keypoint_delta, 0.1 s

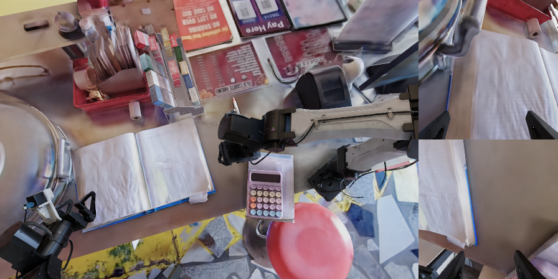R 56 687 153, -37 92 -10, 89 38 24, 59. L -393 700 30, 3 62 79, 91 -35 24, 89. Camera 910, -1 95 30, 100 1 0

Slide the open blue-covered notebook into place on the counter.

R500500500497499499505502501 L497508505504499501496502500
